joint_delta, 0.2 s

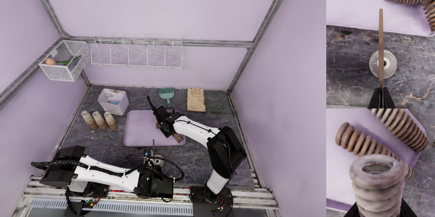R joints 42 99 68 -42 22 -2, 319 -102 92, 45 -9 -89, 55 -76 35, 47. L joints -93 101 66 -53 -41 -101, 94 -16 93, 64 -6 -77, 10 -98 16, 5. Camera -107 -62 824, 62 1 -79, 4 -100 1

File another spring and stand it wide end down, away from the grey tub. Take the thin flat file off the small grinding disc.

R514438445657609720454 L664315472503681541495
